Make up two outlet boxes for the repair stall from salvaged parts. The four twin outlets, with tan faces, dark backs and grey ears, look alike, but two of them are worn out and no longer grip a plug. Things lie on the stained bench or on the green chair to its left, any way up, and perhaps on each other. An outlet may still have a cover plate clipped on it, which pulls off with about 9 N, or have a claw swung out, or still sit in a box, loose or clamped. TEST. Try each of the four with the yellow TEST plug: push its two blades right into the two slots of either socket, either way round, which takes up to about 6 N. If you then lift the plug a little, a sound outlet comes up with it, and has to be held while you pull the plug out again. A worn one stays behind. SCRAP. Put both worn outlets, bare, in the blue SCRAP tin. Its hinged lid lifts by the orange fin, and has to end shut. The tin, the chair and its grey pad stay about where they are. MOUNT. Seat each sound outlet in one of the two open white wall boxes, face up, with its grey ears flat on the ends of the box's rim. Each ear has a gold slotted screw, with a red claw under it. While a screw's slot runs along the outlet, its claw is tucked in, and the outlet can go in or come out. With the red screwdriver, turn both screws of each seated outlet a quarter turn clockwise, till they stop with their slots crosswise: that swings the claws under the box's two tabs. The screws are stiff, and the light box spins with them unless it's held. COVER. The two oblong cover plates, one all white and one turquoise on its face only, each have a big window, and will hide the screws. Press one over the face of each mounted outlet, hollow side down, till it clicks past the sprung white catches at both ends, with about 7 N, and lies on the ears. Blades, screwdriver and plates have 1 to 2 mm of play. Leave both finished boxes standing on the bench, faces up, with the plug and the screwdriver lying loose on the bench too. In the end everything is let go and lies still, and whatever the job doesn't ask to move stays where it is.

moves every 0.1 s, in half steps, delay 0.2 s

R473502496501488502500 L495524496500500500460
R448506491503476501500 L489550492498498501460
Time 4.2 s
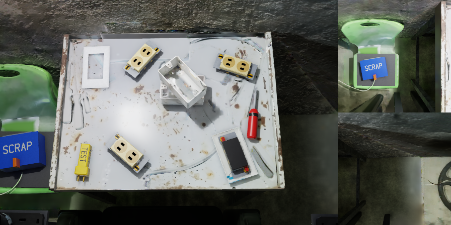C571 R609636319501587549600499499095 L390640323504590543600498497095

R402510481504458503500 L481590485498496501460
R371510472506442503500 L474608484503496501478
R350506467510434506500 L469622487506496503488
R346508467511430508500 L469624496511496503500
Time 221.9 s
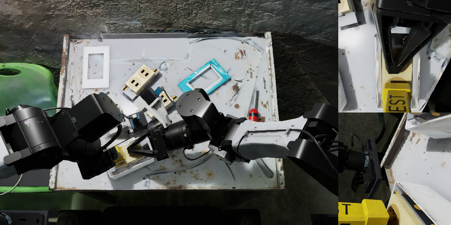C571 R470696293407531480520589542000 L466679291528595512539500408022

R504514498497502495500 L491488496
R504514498496502493500 L491496496
R504514498496502493500 L493502495
R504514498496502493500 L494504497
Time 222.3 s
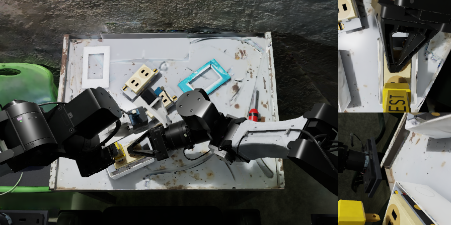C571 R470696293407531480520589542000 L466676291528595512539500408022

R504514498497502495500 L495502498
R504514498497502495500 L496502497
R504514498496502493500 L496502497
R504514498496502493500 L496502497
R504514498496502493500 L496502497
R504514498497502495500 L496504497
R504514498496502493500 L497506499
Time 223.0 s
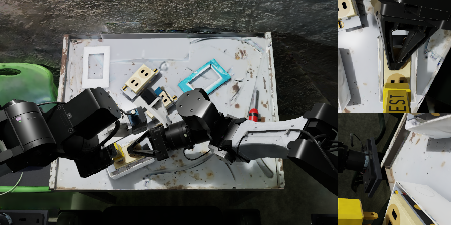C571 R470696293407531480520589542000 L466675291528595512539500408022

R504514498496502493500 L497506499
R504514498496502493500
R504514498496502493500
R504514498497502495500
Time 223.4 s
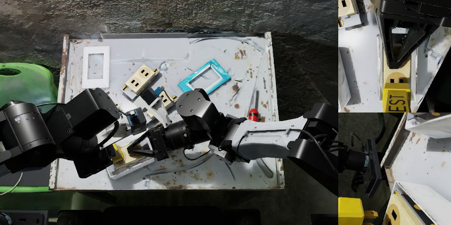C571 R470696293407531480520589542000 L466676290528595512539500408022

R504514498496502493500
R498496501501500502500
R493476504505500509500
R491468505506500511500
R489462506507500514500
R489464506506500512500
R489464506506500512500
R489464506506500512500
R489464506506500512500
R489464506506500512500
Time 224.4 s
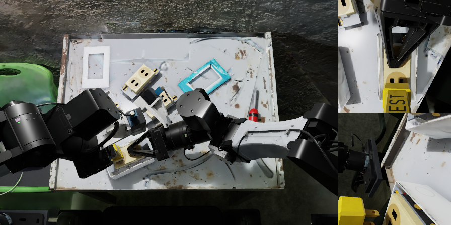C571 R471696293407530480520589542000 L466676290528595512539500408022

R489464506506500512500
R489464506506500512500
R489466506506500511500
R489466506506500511500
R489466506506500511500
R489468506506500511500
R489468506506500511500
R491470505505500509500
R492474502504500507500
R493478504503500505500
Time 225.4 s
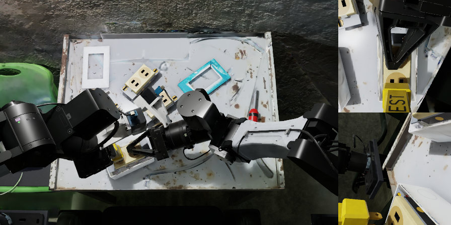C571 R470695293406529481518588543000 L466676290528595512539500408022

R495480503
R494482501
R496484500
R497488499
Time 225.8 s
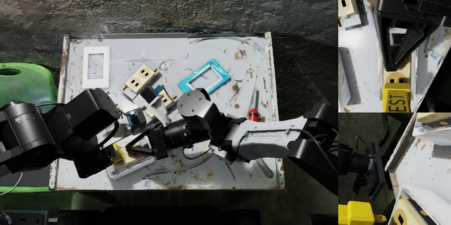C571 R470694294406528481517588544000 L466676290528595512539500408022

R497492499
hold
hold
hold
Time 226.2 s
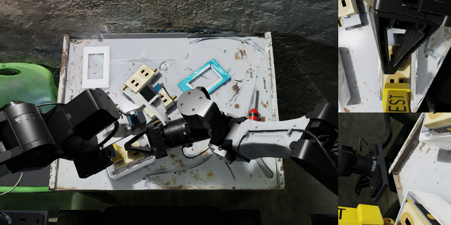C571 R469692294405527482516588544000 L466676290528595512539500408022

hold
R510488502
R520476503
R542464508
R566466515501502497500
R588480527505506488500
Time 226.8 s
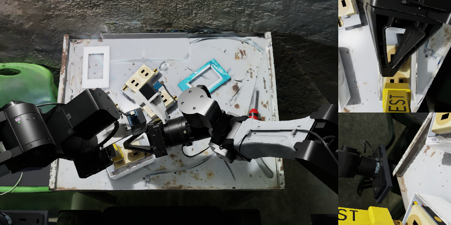C571 R470686295405524483514588546000 L466676290528595512539500408022

R594492535510508481500
R607492550518514473500 L515480503507494492490
R623492565524520467500 L533458508514490484490
R636494576528524463500 L565454516527478466490
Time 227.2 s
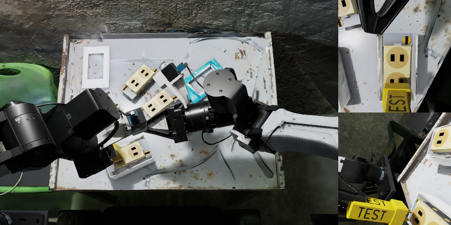C571 R483676303404527492519584550000 L466676290528595512539500408022

R643502581528528458500 L592452527540470450490
R631514570525526458500 L610470538549462439490
R616522559519522459500 L614490547552458435490
R587526543513514464500 L616496555553454432490
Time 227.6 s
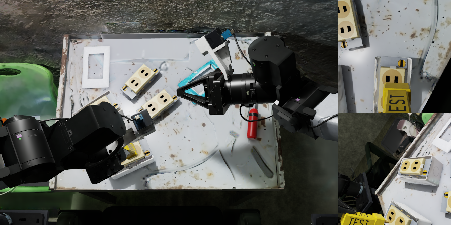C571 R504665319408536515537571560000 L476674290541587528546507412022

R566520531510510472500 L623486560555452427490
R539522514505504479500 L624478562554454425490
R521524501500500487500 L618472558554454425490
R509522495497498490500 L609466554552456426490
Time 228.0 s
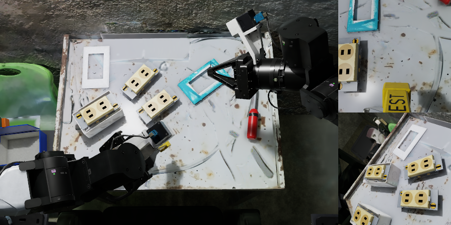C571 R515665326415545526551560561000 L491682294552567553562514422022

R507518496498498492500 L602464549550458427490
R505516497497498495500 L586478544545462430490
R504514498 L572494539540466434490
R504510500 L558500533535470441490
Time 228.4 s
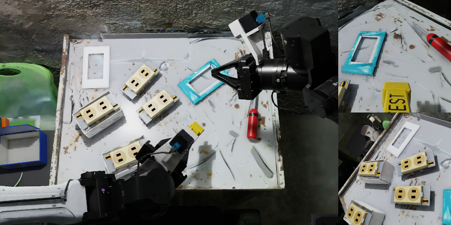C571 R516666325416548526552559562000 L506688299555539573576513436022

R503508501 L551500525531476446490
R500506500 L537494519524482454490
R499506498 L523500513517488462490
R499506498 L507506510510492472490
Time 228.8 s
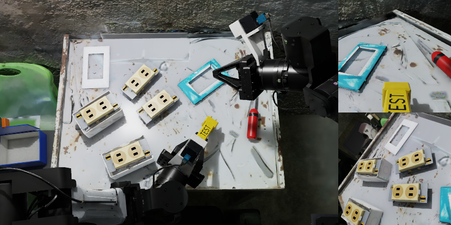C571 R516667326416549525553558562000 L513698302552520583583508445022

R497506499 L503514510508494480490
R497506499 L502510508505494484490
R499506498 L502506508503496487490
R499504498 L503502505503496489490
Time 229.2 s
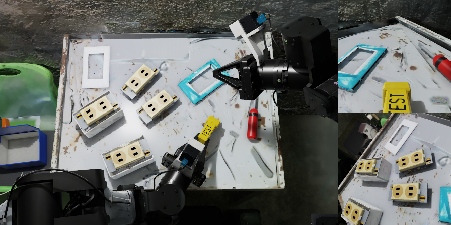C571 R516667326417549525553558562000 L513703303552513584585504447022

L503504505502496490490
L503504505503496492490
L503502505502496495490
L505496504501498493490
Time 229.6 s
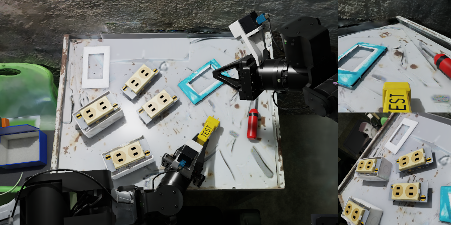C571 R516667325416549525553559562000 L513704303552512585585503448022

L505496504502498495490
L505496504502498495490
L505498504502498495490
L504498503
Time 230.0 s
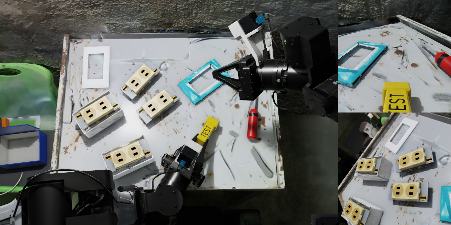C571 R516667325416549525552559562000 L513704303552511585585502448022

hold
hold
hold
hold
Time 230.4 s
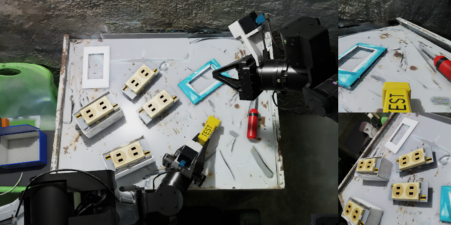C571 R516667325416549525552559562000 L513704303551510585586501448022

L500502500500500500520
L500502500500500500520
L500502500500500500514
L500504500
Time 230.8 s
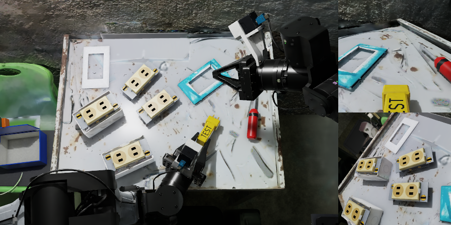C571 R516667325416549525552559562000 L513703304551509585586500449040

L498506501
L500504500
hold
hold
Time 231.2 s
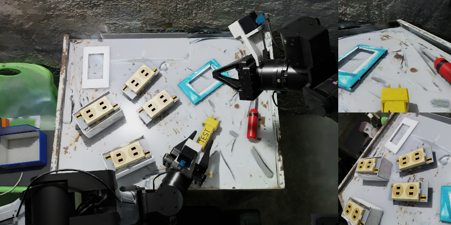C571 R516667325416549525552559562000 L513703304551509585586500449041

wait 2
R517498494502502495500 L498488496
R536496486503502489500 L498476492
R558494477505504484500 L495454487
R574488469509506478500 L492434484
R567492468509506478500 L490410485
R557500471505504479500 L494402483
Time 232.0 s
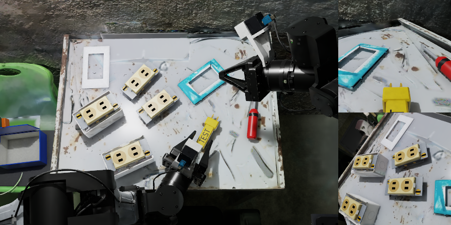C571 R522666324419552527556556561000 L513701303550510586586502449041

R539514480501502484500 L486406482497504508500
R527520486498502488500 L478414484494506523500
R517516489500500491500 L470424486490508537500
R512510492501500493500 L467436488485512546500
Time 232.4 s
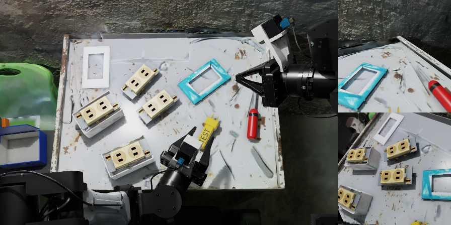C571 R528665321422556529560551562000 L512686302551510586586502449041

R510506493502500495500 L463474499475514551520
R510504493 L463504508465514554520
R508502494 L459528526453512553510
R505500497 L452540534442512553500
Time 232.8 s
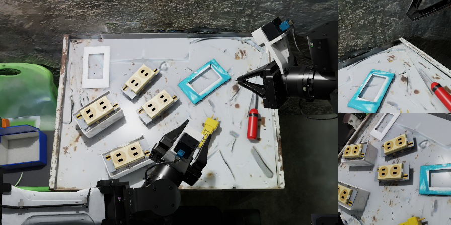C571 R529666321423558528561550562000 L508675302552526582582514444060

L444544536432514555500
L438542532425514555500
L433540528419516557500
L430548521414516560500
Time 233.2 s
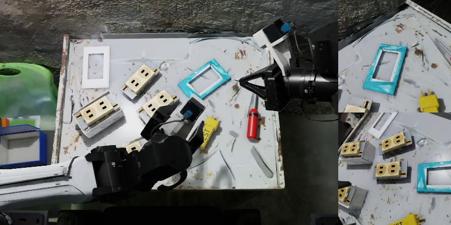C571 R529666320424558529561549562000 L503678313543558569576517438060

L426564513410518565500
L418576502407520568500
L415568488411520564500
L417550480418518558500
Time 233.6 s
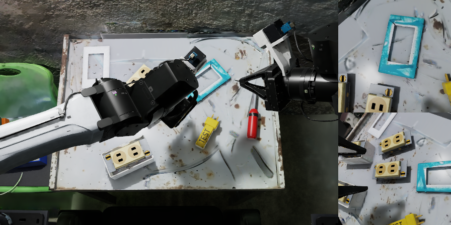C571 R529666320424558529561549562000 L498681325528587541571511430060

L425532469431516549500
L434520464443514538500
L443510455458510528500
L455502456470506520500
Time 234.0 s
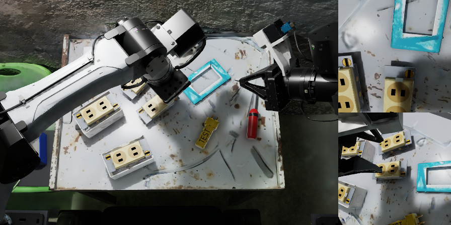C571 R529666320424558529561549562000 L492688330509599512565504424060

L466498461480504513500
L476496472486502507500
L482498478489500506500
L484498481489500506500
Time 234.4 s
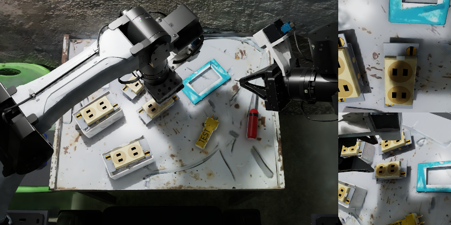C571 R529666320424558529561549562000 L488688327503600504562501422060

L487496484491498505500
L490496489495498503500
L496496497
hold
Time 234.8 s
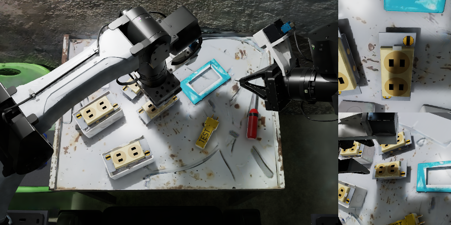C571 R529666320424558529561549562000 L486688325501600500562499422060

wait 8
L501520502
L501542502
L498566501
L501568502
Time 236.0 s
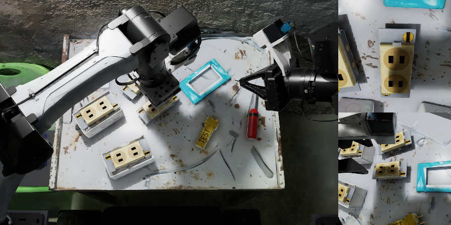C571 R529666320424558529561549562000 L486691325500600499563499422060

L505542506
L509534509506500495500
L508530507504500495500
L502534504
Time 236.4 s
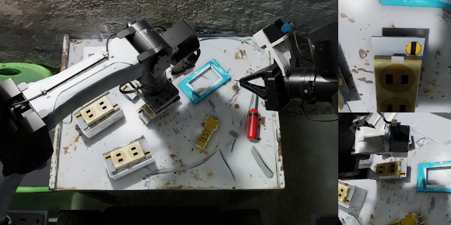C571 R529666320424558529561549562000 L486700325499600498563499422060

L500532500
L497528499
L497526499
L497524499
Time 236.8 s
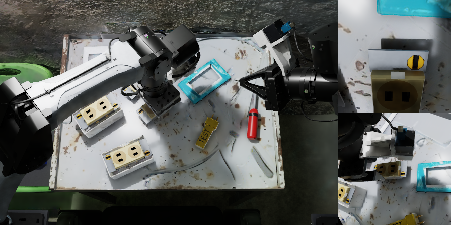C571 R529666320424558529561549562000 L486704325500600499563499422060

L497526499
L494530497
L494530497
L493528495
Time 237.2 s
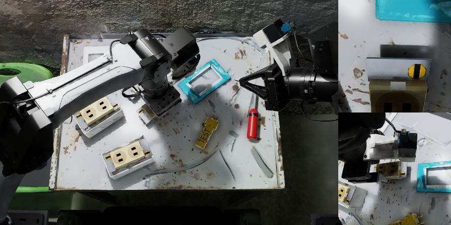C571 R529666320424558529561549562000 L487706325501600500563499422060

L494522497
L494520497
L493520495
L492520493
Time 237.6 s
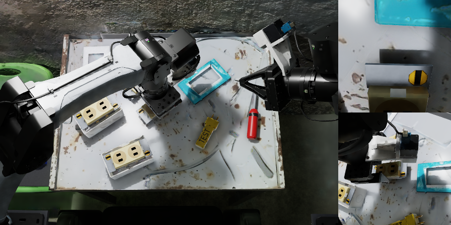C571 R529666320424558529561549562000 L487707325502600500563499422060

L490518494
L490518494
L494512497
L497508499
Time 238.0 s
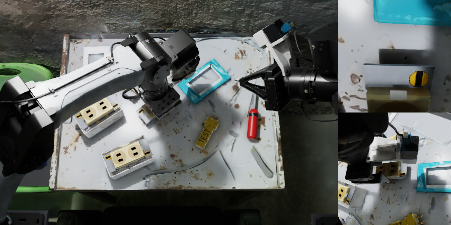C571 R529666320424558529561549562000 L486708325501600499563499422060

L500504500
hold
hold
hold
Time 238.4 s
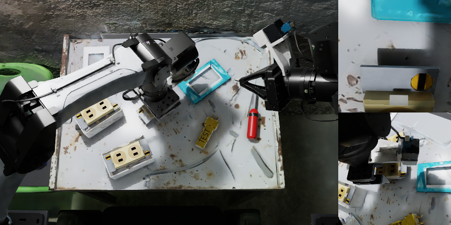C571 R529666320424558529561549562000 L486709325500600499563499422060

L500498500502502499493
L500498500502502499493
L500498500502502499486
L500496500502500499486
L500494500500500500486
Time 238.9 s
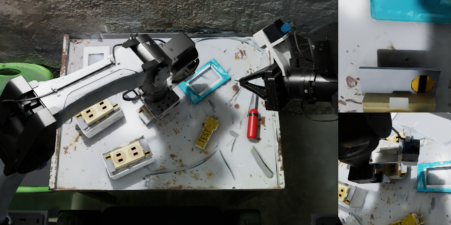C571 R529666320424558529561549562000 L486710324500600499563499422049

L500494500500500500486
L502494499501500497488
L504494503501500497493
L503494501501500497493
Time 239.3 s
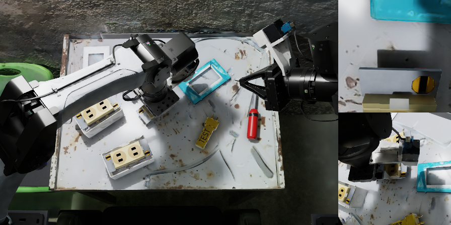C571 R529666320424558529561549562000 L486710325500600499563499422039

L500494500500500500493
L500494500
L501494502
L503494501
L504494503
L504494503
L504496503
L504494503
L504496503
L504496503
L503496501
hold
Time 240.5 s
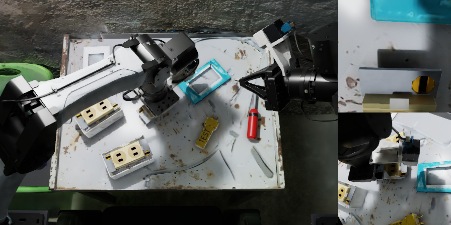C571 R529666320424558529561549562000 L486709325500600499563499422039

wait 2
L499478498
L499458498
L497428499
L492408497
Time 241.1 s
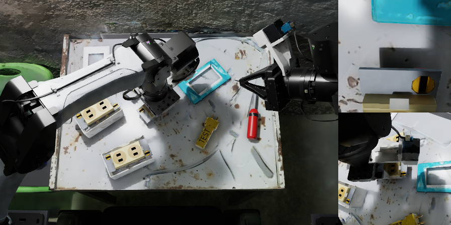C571 R529666320424558529561549562000 L486708325500600499563499422039

L464404492501502502490
L437406483501504502490
L404418480502508504490
L386432480502510504490
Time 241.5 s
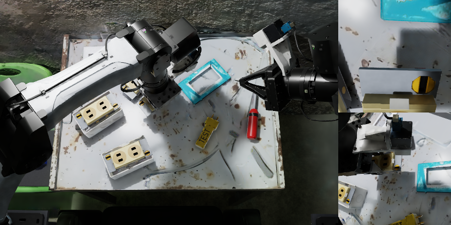C571 R529666320424558529561549562000 L485695325502600501562499422039

L369462478503514505490
L361482479505518504490
L357496479508520503490
L360500487511522499490
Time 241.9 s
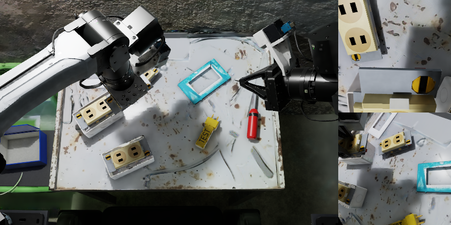C571 R529666320424558529561549562000 L465685321501600500560500420039

L365500491513524495490
L368502492513526495490
L364504489512528498490
L362508486511530499490
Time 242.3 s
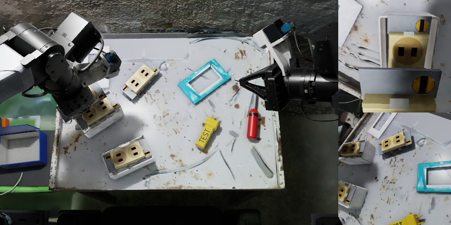C571 R529666320424558529561549562000 L440684317501600503555502416039

L358522483509530500490
L357534484509532500490
L364562485510534502490
L373580489510538502490
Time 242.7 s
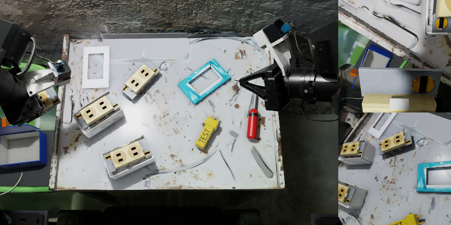C571 R529666320424558529561549562000 L414685315501600508549506413039

L394608499510538502490
L408624509512538501490
L434632521513534500490
L448636527513530500490
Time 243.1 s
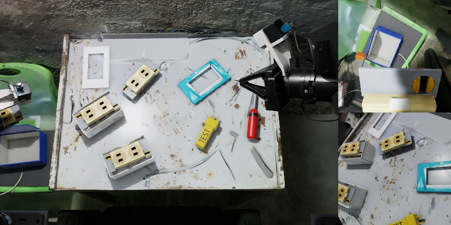C571 R529666320424558529561549562000 L392700310500600509541508409039

L460626532516526501490
L463616533517522502490
L462622531518520504490
L458630528518518504490
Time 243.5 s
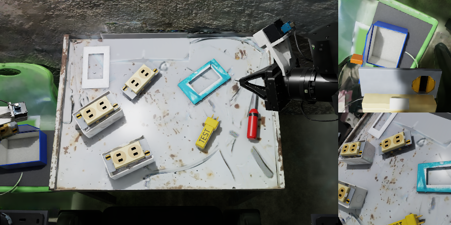C571 R529666320424558529561549562000 L383720311500600509532508406039

L454646524515516503490
L448652525518516504490
L448644529521518505490
L449632536522518507490
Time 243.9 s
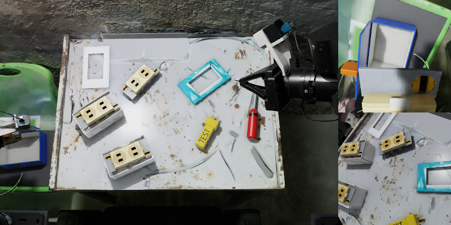C571 R529666320424558529561549562000 L376744311499600509527509404039

L454606542524516508490
L462590540522516507490
L470578525518514504490
L479578511513512503490
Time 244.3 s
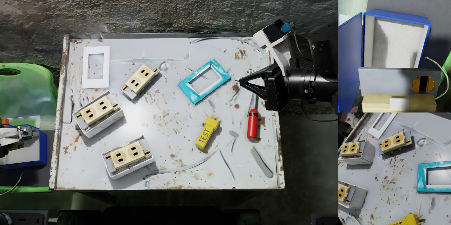C571 R529666320424558529561549562000 L367763314496599515522515404039

L488570499506510499490
L497562490504508498490
L508538489503508496490
L513524486502506495490
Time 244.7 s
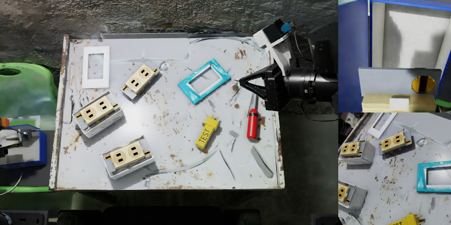C571 R529666320424558529561549562000 L362774317493598519517520404039

L520514483501504493490
L519512481499502494490
L521514480498502492490
L522514477498502492490
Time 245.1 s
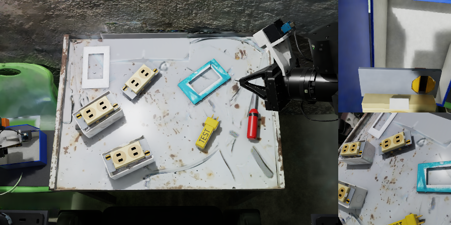C571 R529666320424558529561549562000 L361775318493598521515522404039

L522512477496502493490
L517508480497500495490
L509504491
hold
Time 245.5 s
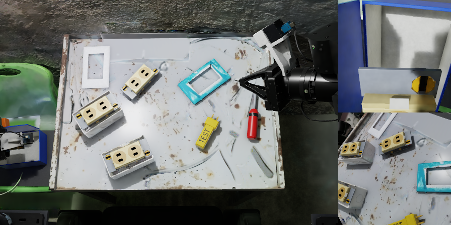C571 R529666320424558529561549562000 L363777316496598520515520403039

hold
hold
hold
hold
